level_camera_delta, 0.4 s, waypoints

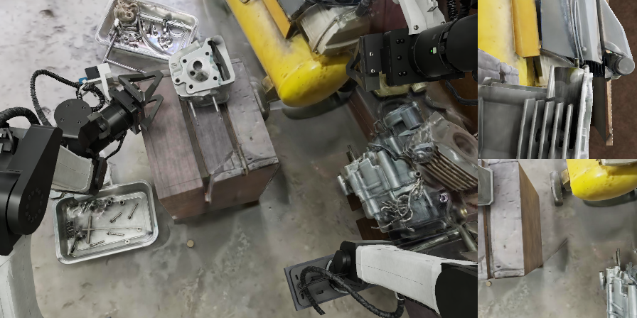R 262 398 307, -13 89 44, 97 2 25, 94. L -85 629 381, 67 4 74, 7 -100 -1, 85. Camera 1025, 12 93 35, 99 -13 0

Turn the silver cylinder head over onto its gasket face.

R500500500 L500497500501500500501
